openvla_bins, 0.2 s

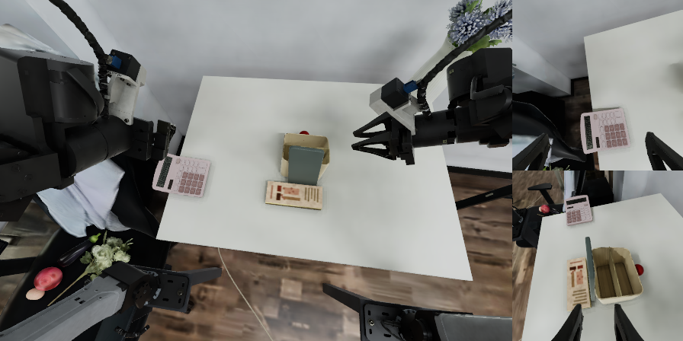R 209 -62 438, -77 7 63, 29 -85 45, 31. L -206 -90 409, 8 -38 92, 96 28 3, 92. Camera 614, -6 -39 -92

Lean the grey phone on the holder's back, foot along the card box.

145 126 119 124 150 143 87 128 128 128 128 128 128 255
